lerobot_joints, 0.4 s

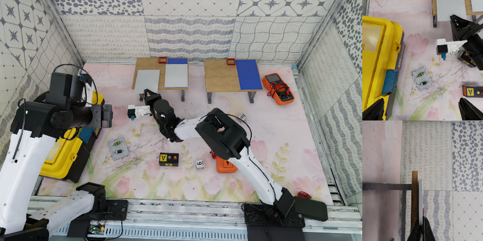R joints 52 145 92 51 21 -90, 464 175 115, 87 50 -4, 3 3 100, 3. L joints -12 56 73 -71 -7 -8, 234 287 281, 57 0 -82, 0 -100 0, 93. Camera -143 -3 863, 53 3 -85, 3 -100 -2
{"right_j1.pos": 51.9, "right_j2.pos": 145.0, "right_j3.pos": 92.2, "right_j4.pos": 51.4, "right_j5.pos": 21.3, "right_j6.pos": -90.4, "right_grip.pos": 4, "left_j1.pos": -11.6, "left_j2.pos": 55.9, "left_j3.pos": 72.7, "left_j4.pos": -71.0, "left_j5.pos": -7.5, "left_j6.pos": -8.3, "left_grip.pos": 100}

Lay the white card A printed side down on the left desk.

{"right_j1.pos": 51.6, "right_j2.pos": 145.6, "right_j3.pos": 92.2, "right_j4.pos": 53.0, "right_j5.pos": 20.4, "right_j6.pos": -89.5, "right_grip.pos": 46, "left_j1.pos": -11.6, "left_j2.pos": 55.9, "left_j3.pos": 72.7, "left_j4.pos": -71.0, "left_j5.pos": -7.5, "left_j6.pos": -8.3, "left_grip.pos": 100}
